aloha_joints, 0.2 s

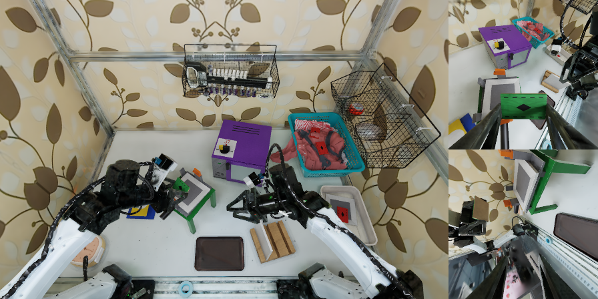R joints 27 63 51 -34 -54 55, 182 -61 236, 0 91 -42, -8 -42 -91, 44. L joints -29 56 62 -45 21 1, 230 106 285, 46 -68 -57, -72 -66 20, 63. Camera -123 -40 907, 63 1 -78, 0 -100 -1
[-0.514, 0.980, 1.089, -0.779, 0.370, 0.025, 0.67, 0.471, 1.093, 0.886, -0.588, -0.935, 0.963, 0.47]

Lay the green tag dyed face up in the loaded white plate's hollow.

[-0.565, 1.271, 1.427, -1.242, 0.121, 0.065, 0.54, 0.495, 1.136, 1.059, -1.084, -0.644, 0.633, 0.34]
